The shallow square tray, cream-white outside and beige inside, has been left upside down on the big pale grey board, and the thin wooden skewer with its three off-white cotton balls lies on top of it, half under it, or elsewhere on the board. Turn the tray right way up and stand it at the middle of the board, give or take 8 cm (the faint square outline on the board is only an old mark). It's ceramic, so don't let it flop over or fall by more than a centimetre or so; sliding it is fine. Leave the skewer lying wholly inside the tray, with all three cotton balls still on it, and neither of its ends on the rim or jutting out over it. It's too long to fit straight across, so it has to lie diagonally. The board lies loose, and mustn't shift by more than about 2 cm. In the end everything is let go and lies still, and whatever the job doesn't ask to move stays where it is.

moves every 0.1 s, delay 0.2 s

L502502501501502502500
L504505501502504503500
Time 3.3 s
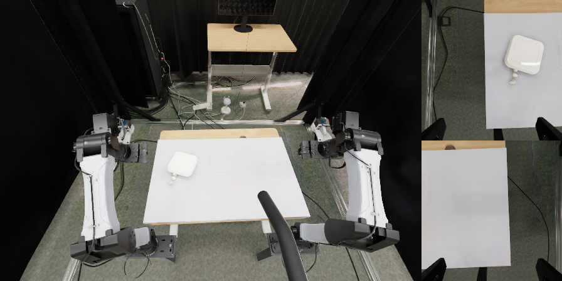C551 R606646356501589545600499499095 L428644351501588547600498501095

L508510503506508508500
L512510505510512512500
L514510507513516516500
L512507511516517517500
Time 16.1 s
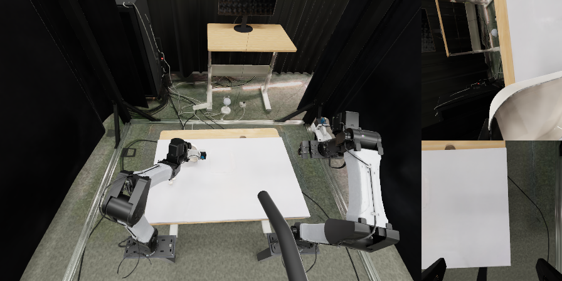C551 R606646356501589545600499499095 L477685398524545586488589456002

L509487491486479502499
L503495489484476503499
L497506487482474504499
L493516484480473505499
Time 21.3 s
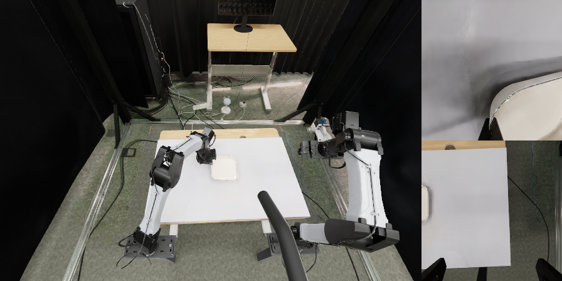C551 R606646356501589545600499499095 L506719384533594499594467500002

L499491493
L500493497
L501497499
hold
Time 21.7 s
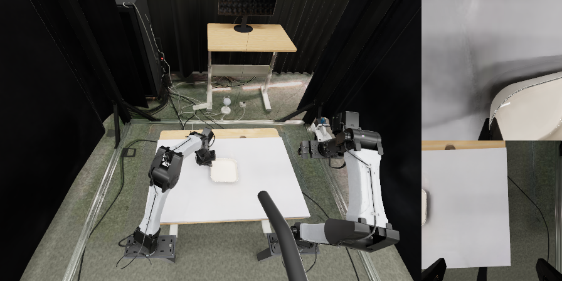C551 R606646356501589545600499499095 L506717381533594496594467501002

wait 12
L500503501
L500505501
L500508501
L500511500
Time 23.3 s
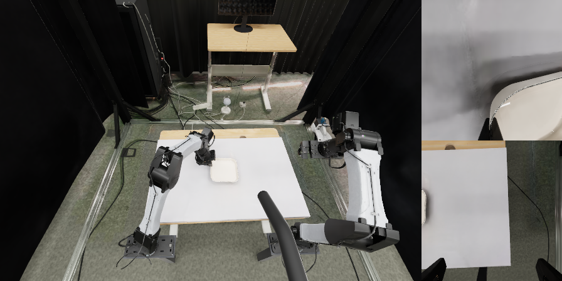C551 R606646356501589545600499499095 L506716381533594496594467501002

L499511499
L499515498
L498518496498500502499
L497518495497500503499
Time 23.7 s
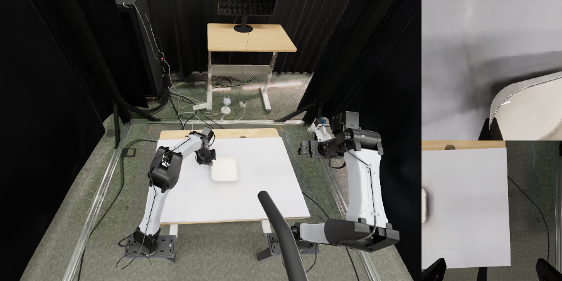C551 R606646356501589545600499499095 L506716382534594498594466500002

L496520494497500503499
L495522494497500503499
L495522494497500503499
L495521494496500503499
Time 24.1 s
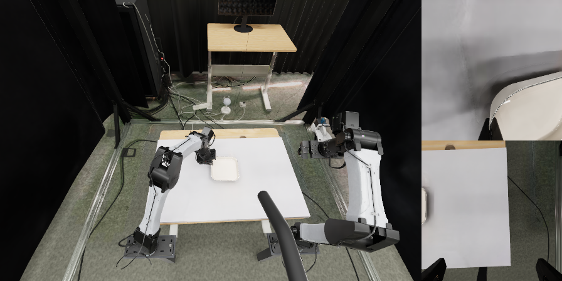C551 R606646356501589545600499499095 L507716383535594499594465500002

L495520494496500503499
L495519494496499503499
L496518494497499503499
L496518495497500503499
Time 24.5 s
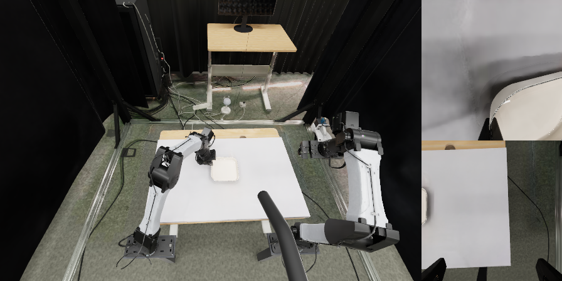C551 R606646356501589545600499499095 L506717383535594499594465500002

L496516495497499503499
L496512496498499503499
L496507497499499503499
L496506496498499503499
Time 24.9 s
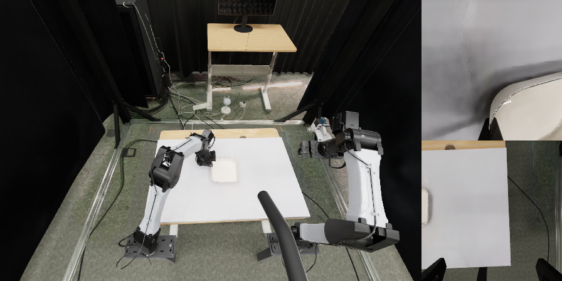C551 R606646356501589545600499499095 L506720382534594497594466500002

L495505496498500503499
L495505496498500503499
L496505497498500503499
L496505497498500503499
L496505497
L497504497
L500500500500500500499
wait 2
